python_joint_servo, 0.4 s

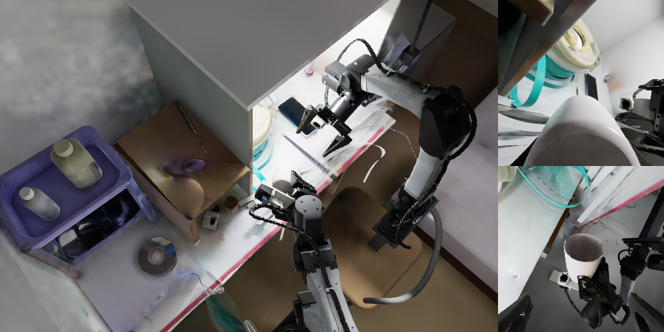R joints -5 100 79 -81 -64 46, 297 -83 207, -1 91 -42, -86 -23 -45, 93. L joints -34 48 24 2 -3 -53, 267 44 182, 80 -47 -37, -6 -68 73, 64. Camera 31 398 1131, 32 -30 -90, -68 -73 0
right.servo_j([-0.084, 1.740, 1.381, -1.421, -1.121, 0.811])
right.gripper.move(0.093)
left.servo_j([-0.587, 0.829, 0.413, 0.033, -0.051, -0.930])
left.gripper.move(0.064)

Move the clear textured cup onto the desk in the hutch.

right.servo_j([-0.078, 1.748, 1.380, -1.453, -1.155, 0.811])
left.servo_j([-0.618, 0.877, 0.380, 0.273, -0.028, -0.892])
left.gripper.move(0.060)
